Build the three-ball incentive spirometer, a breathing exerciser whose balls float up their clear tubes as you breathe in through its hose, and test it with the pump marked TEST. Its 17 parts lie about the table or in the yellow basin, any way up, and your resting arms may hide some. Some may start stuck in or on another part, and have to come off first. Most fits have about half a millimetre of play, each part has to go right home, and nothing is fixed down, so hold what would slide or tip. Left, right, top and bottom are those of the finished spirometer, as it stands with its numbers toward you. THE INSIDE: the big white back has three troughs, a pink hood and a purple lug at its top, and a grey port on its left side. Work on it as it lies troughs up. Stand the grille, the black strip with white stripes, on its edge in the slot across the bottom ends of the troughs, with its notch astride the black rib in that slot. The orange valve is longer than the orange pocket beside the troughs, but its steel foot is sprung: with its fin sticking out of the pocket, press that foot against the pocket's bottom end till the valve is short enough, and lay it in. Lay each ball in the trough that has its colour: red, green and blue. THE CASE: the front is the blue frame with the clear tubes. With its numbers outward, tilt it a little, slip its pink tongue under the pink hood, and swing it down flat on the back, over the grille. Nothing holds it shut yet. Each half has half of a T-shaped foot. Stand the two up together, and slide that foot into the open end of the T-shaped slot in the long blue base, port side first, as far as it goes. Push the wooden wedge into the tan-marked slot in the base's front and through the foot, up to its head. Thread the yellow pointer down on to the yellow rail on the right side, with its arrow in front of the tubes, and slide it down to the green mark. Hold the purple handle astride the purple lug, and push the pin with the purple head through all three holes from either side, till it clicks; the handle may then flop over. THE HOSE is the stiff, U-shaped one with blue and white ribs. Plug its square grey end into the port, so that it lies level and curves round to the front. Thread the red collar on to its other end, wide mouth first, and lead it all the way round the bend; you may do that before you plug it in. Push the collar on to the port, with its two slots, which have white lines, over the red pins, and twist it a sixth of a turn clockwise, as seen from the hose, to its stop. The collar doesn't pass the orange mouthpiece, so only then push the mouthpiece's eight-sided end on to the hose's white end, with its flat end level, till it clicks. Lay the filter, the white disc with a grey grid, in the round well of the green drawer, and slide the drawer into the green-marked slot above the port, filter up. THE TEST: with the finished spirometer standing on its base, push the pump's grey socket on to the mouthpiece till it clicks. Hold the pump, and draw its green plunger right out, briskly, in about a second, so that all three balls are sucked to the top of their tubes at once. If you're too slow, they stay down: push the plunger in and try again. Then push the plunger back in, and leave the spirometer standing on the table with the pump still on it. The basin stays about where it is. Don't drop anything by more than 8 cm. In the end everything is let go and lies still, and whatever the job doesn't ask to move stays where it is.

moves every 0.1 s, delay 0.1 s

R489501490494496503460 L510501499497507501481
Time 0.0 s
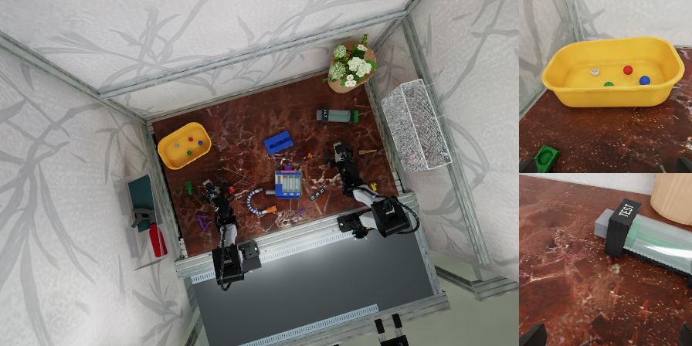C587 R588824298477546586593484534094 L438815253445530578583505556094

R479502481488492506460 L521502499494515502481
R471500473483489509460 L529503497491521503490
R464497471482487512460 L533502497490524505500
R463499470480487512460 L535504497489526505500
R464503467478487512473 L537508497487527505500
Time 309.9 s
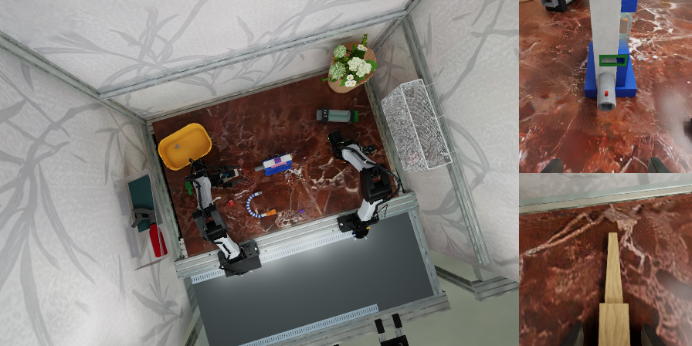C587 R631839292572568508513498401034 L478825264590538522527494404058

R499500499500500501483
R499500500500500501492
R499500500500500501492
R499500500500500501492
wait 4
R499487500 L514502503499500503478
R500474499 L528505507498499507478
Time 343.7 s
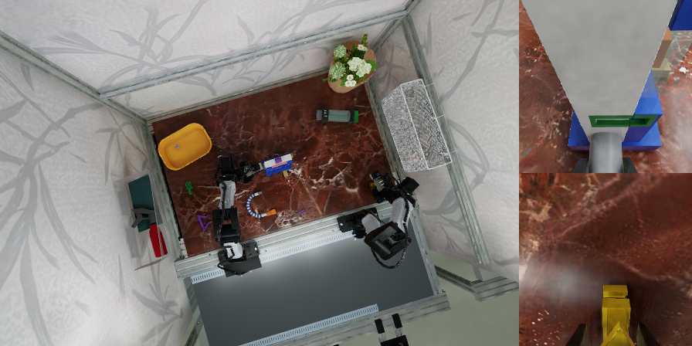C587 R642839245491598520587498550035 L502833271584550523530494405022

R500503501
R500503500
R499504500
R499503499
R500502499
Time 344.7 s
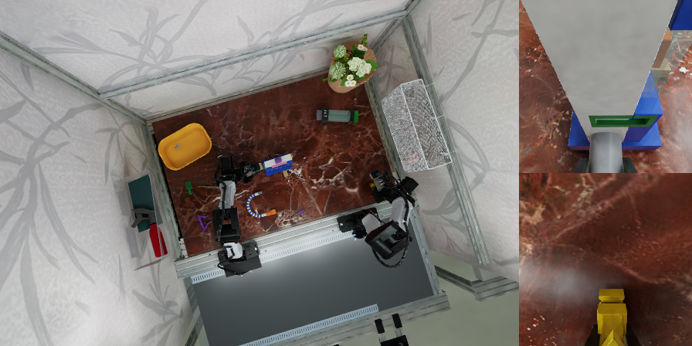C587 R643840246492598520587498548015 L502833271584550523530494405022

R500500500500500500495
R500500500500500500495
R500500500500500500504
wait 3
R500489500
R500477500
R500467500
R501460502
R499471499 L500500500500500500515
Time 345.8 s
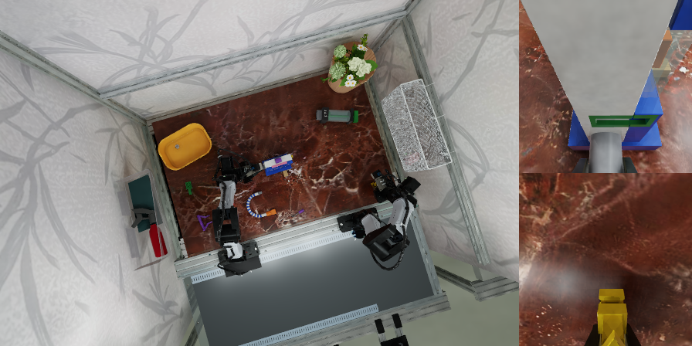C587 R643835246493598521587496548015 L502833271584550523530494405022

R496484496 L500500500500500500515
R495493495498500502500 L500500500500501500511
R498494498
R500494500 L501498500
R501494502
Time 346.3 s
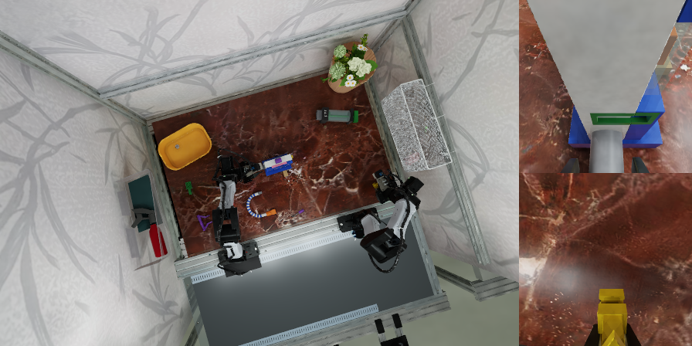C587 R642831245492598519587498548015 L501834271583551523530494405035

R501494502
R502495503
R501497502 L495496498
L488493496
L480488493
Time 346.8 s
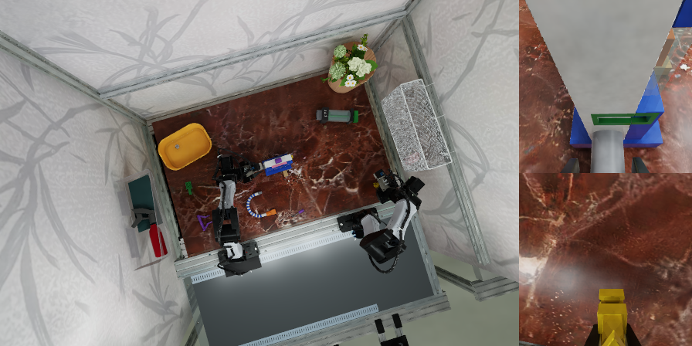C587 R643829245492598520587497548015 L501833271583551523530495405035

L475483491
L474479488
L475476486500501498500
L477473482499495499500
L480473478497489499500
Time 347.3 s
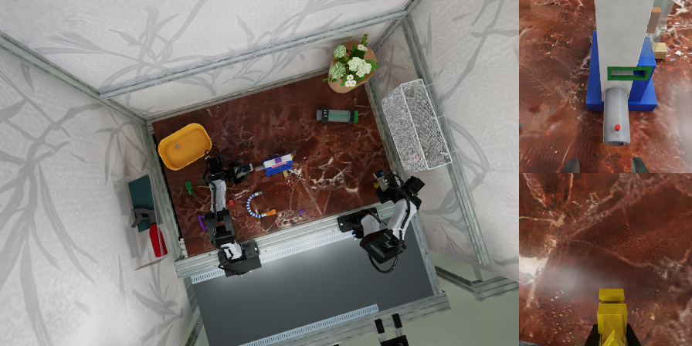C587 R643829245492598520587497548015 L489829269582551525532494405035

L483475475494484500500
L484479477492479501500
L483484481491476503500
L481488483490474503500
L479488485490473504500
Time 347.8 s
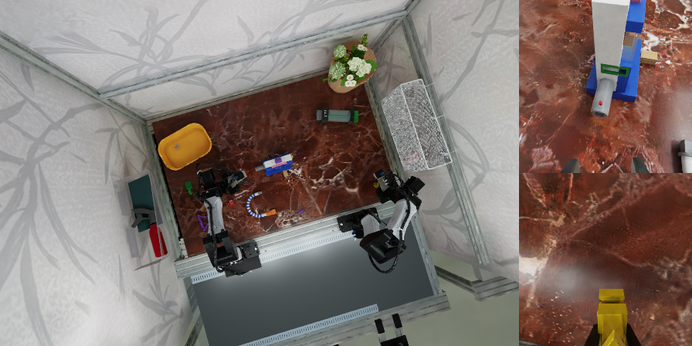C587 R643829245492598520587497548015 L483818259575554538550491414035

L477489486490472504500
L478490486491473504500
L479493487491475503500
L482496489492478502500
L486501494493484501500
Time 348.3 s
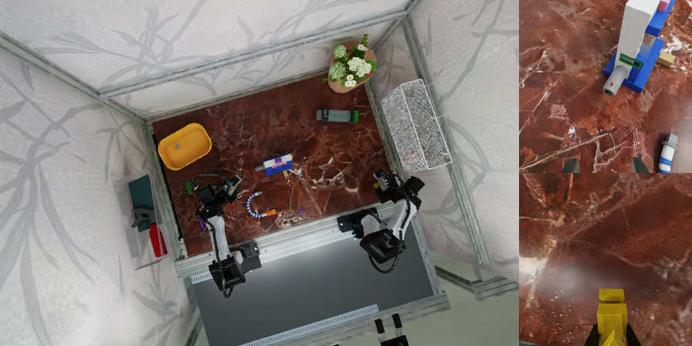C587 R643829245492598520587497548015 L476811252559560554573488433035

L488503494494487501500
L489503494494488501500
L490502492495488502500
L491501491495488502500
L491502491495489502500
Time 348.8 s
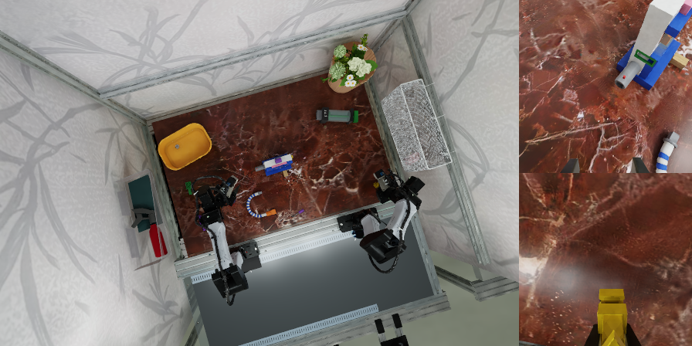C587 R643829245492598520587497548015 L473808250551563558581486444035

L490502491495489501500
L491504493495490501500
L493506494496492501500
L495507496497494500500
L496507496497496500500
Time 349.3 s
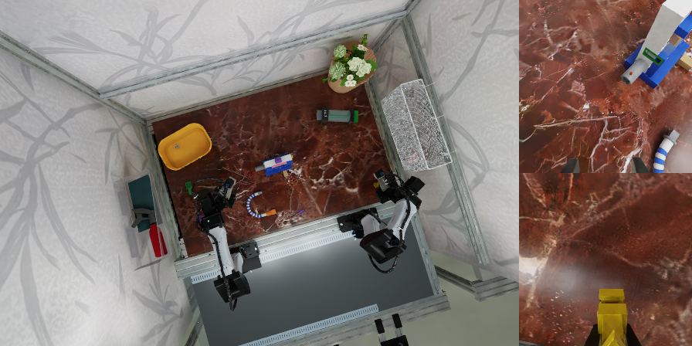C587 R643829245492598520587497548015 L471807248546565560586486451035

L497506497498497500500
L497505498498497501500
L497505498499497501500
L498502499
hold
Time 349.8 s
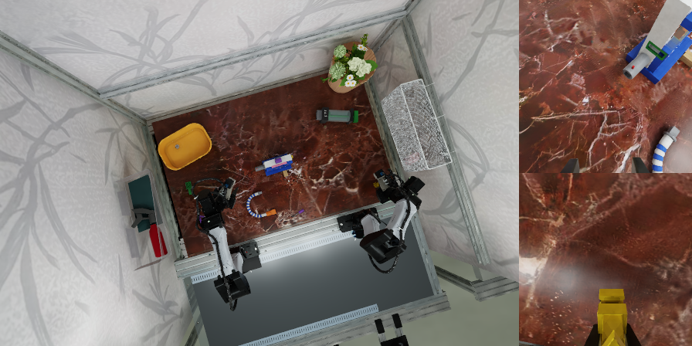C587 R643829246492598520587497548015 L470809247544567560587484454035

L499498503
L499498503
L500499502
hold
hold
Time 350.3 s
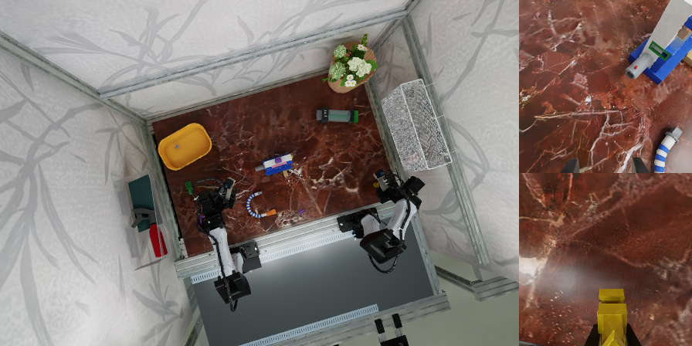C587 R643829246492598520587497548015 L470809247543567561588485455035

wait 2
R506501500502501494500
R512501500504501487500
R517502499505502481500
R520504497505503478500
R521506496504504477500
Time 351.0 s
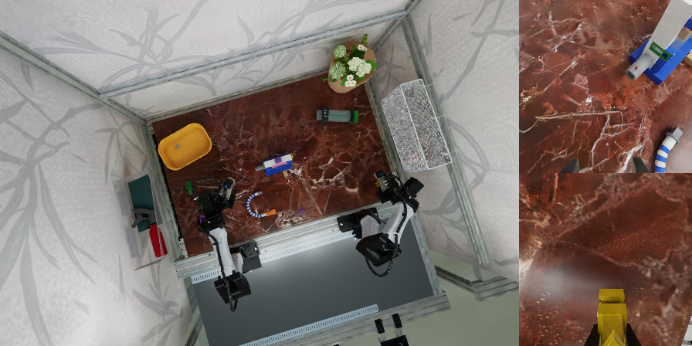C587 R645828247503597525587485548015 L470808247543567561588485454035

R523506497505504476500
R518505501508503478500
R513504505512503479500
R501503512515499484500
R492502518516496487500
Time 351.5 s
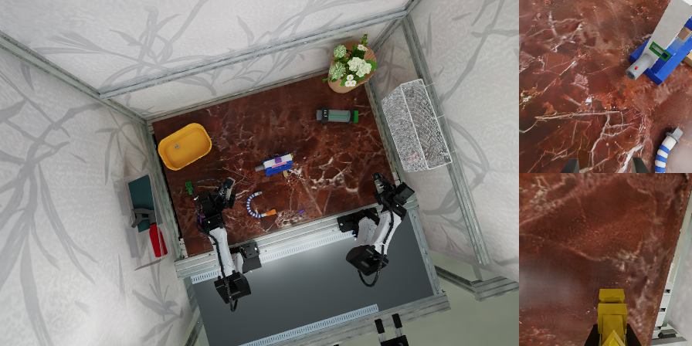C587 R649830247525590536580459545015 L470808247543567561588485454035

R482501522514491492500
R476500524512489496500
R475500523509487497500
R475499523508486497500
R476498522507485496500
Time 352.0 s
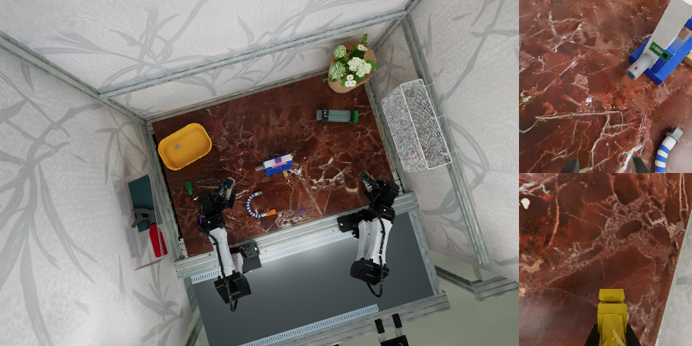C587 R637830256520581555567447553015 L470808247543567561588485454035

R476498522507485496500
R474499521506485495500
R472499522506485494500
R469499518506489490500
R469499516506494487500
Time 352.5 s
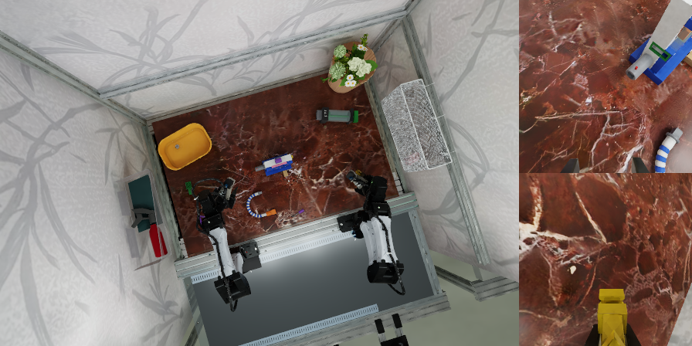C587 R622830263505578562548444567015 L470808247543567561588485454035

R474497513507499486500
R479495514509504485500
R479491516511506484500
R479486519513506486500
R476484521514506486500
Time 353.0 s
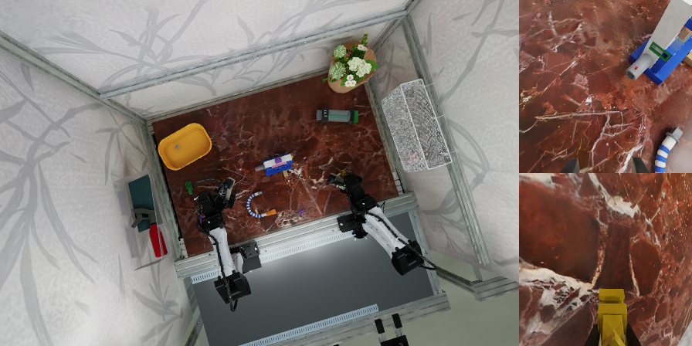C587 R605834263508579561524439576015 L470808247543567561588485454035

R474484521514505486500
R475485519514505487500
R473486518513503487500
R474487516513503486500
R475488514511502486500
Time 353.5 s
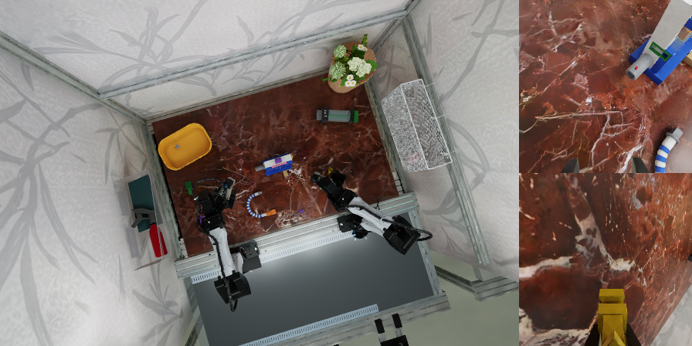C587 R591833267519572566508431572015 L470808247543567561588485454035

R481493512510502487500
R489497509509502488500
R495500508508502489500
R501502506507502492500
R505502506507503495500
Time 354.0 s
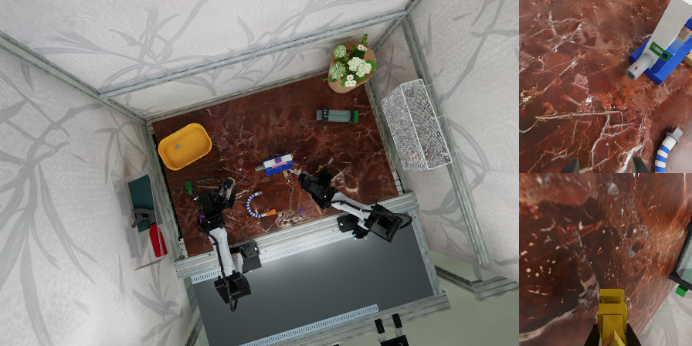C587 R580835269525567570497428569015 L470808247543567561588485454035

R506502506507503497500
R505500506507503498500
R506501505507502498500
R507503504506502497500
R508503504506502497500
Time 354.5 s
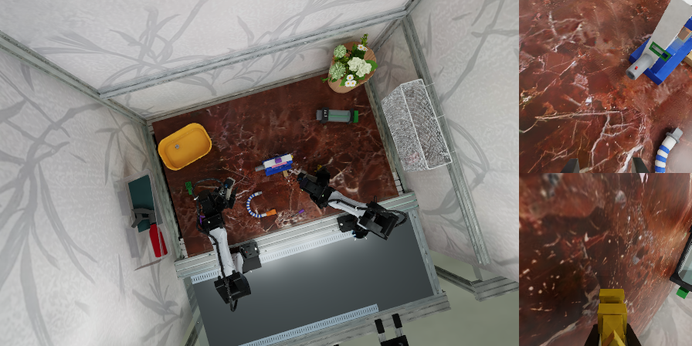C587 R580837270526565571497427568015 L470808247543567561588485454035

R509505503505502496500
R509504502505502496500
R510503502505502496500
R510501502505502497500
R510499502506502497500
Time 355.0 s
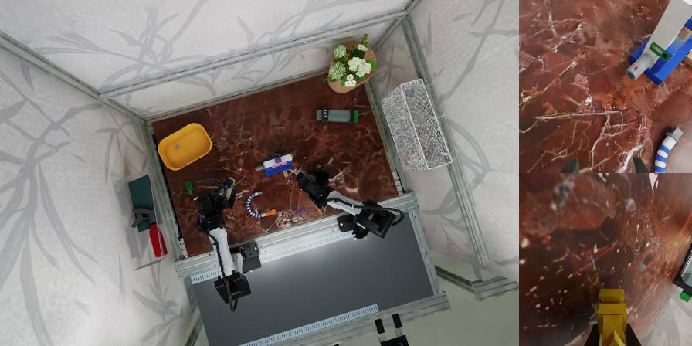C587 R579839270526565571497427568015 L470809247543567561588485454035

R511499502505502496500
R511499501505502496500
R511499501505502496500
R509499501504502497500
R506499501502501497500
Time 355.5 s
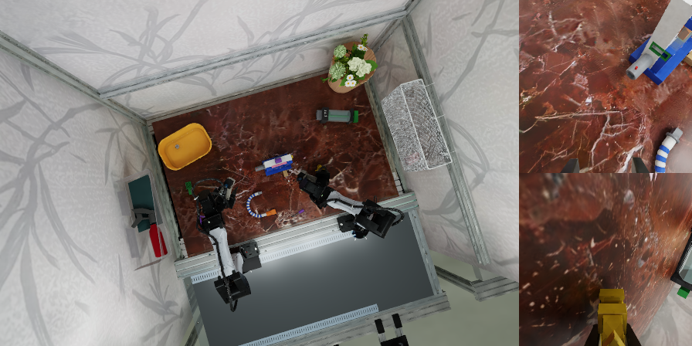C587 R581839271528563573497425566015 L470809247543567561588485454035

R503499501
hold
hold
hold
hold
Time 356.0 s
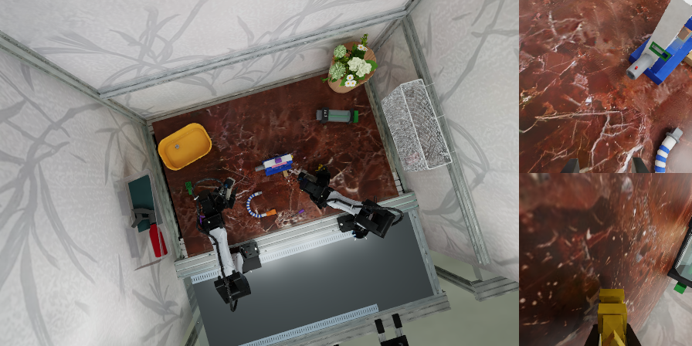C587 R582838271529561574496424565015 L470809247543567561588485454035

R500500500500500500514
R500500500500500500512
R500500500500500500508
hold
hold
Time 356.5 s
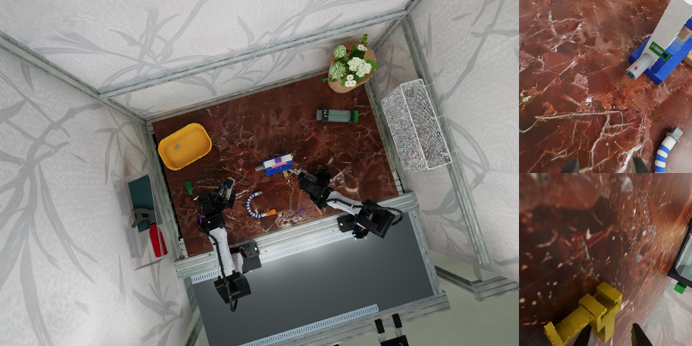C587 R582838271529561574496424565027 L470809247543567561588485454035

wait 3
R499498497
R498495494
R497492492
R496489491
R494483490
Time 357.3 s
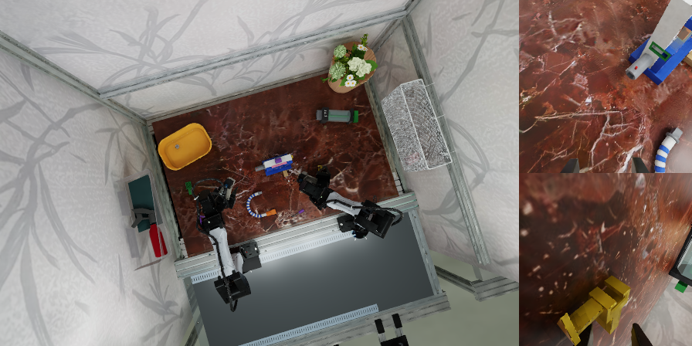C587 R582839269530561573493425566027 L470809247543567561588485454035

R491477489501501503500
R490472488502501504500
R491472487502502503500
R496479491501502502500
R499485495
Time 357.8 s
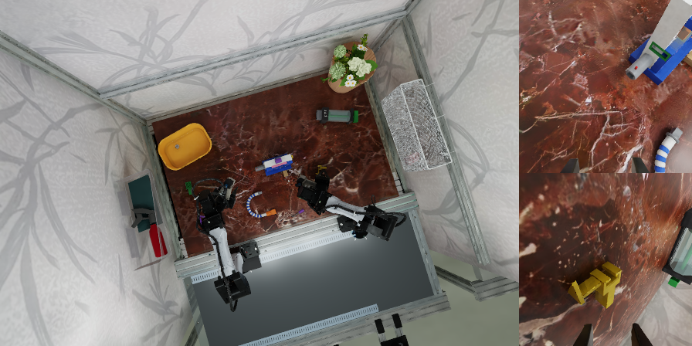C587 R579833264529561574494425565027 L470809247543567561588485454035

R501490499
R499490500501501503500
R496490501502501504500
R496490502502501504500
R496492502502501503500
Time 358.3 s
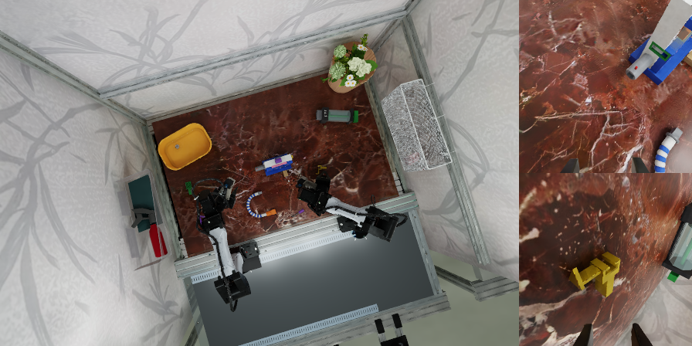C587 R580832263530561573494425566027 L470809247543567561588485454035

R496495501
R498498500
hold
hold
hold
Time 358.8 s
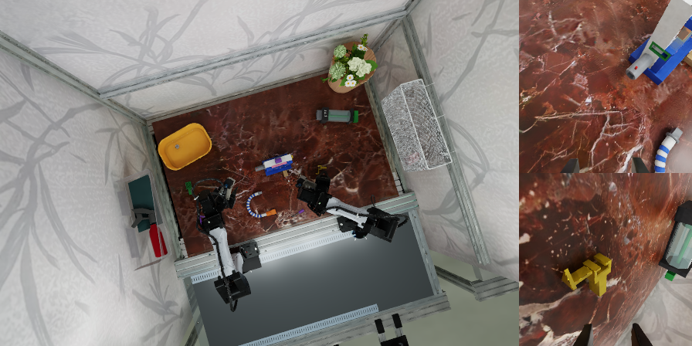C587 R579830263530561574496424565027 L470809247543567561588485454035

hold
R502500503495497506505
R505501505491495512505
R507504505487493516500
R506509504484491517500
R500513502482487517500
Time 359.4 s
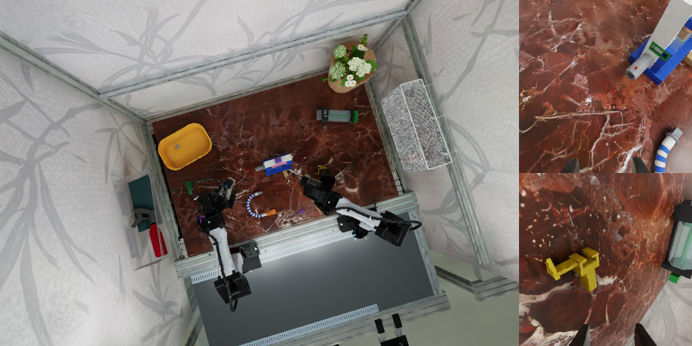C587 R582827265521567571504427568031 L470809247543567561588485454035

R497514501482485519500
R495513500482484520500
R493512500483483521500
R491511499483483521500
R491510498483482522500
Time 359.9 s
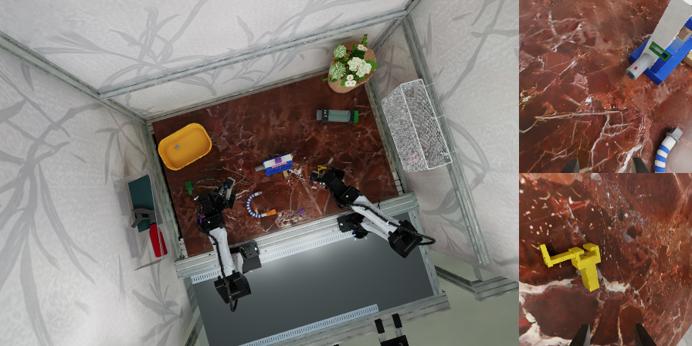C587 R586829267500582558514443581031 L470809247543567561588485454035

R490508497484482523500
R490507496484482524500
R489505496485481525500
R489504496485481525500
R488502497485481525500
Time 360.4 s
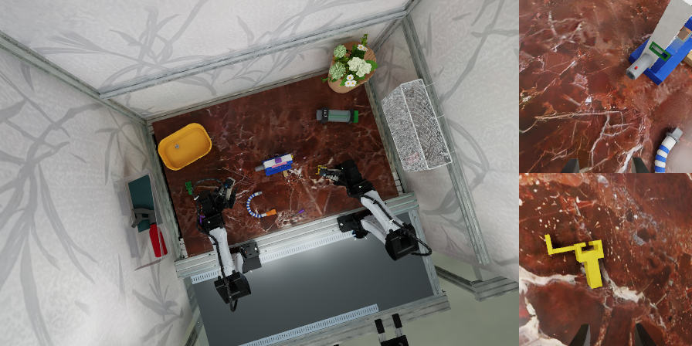C587 R589831269476588540517463591031 L470809247543567561588485454035

R487498497486482526500
R486497496491485521500
R488497494490486521500
R490497493489486522500
R493497496490489520500
